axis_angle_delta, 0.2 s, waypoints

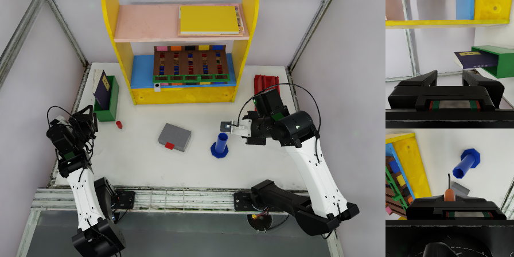R 181 -197 298, 44 30 -85, -90 5 -44, 19. L 270 349 250, 98 -8 -16, -16 2 -99, 40. Camera -198 -24 969, 49 -1 -87, 1 -100 1

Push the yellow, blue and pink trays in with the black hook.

right position: -0.4 0.3 -1.1; rotation: -0.33 0.87 0.36 3.9; gripper: 0.0
left position: 0.0 0.0 0.0; gripper: 4.1
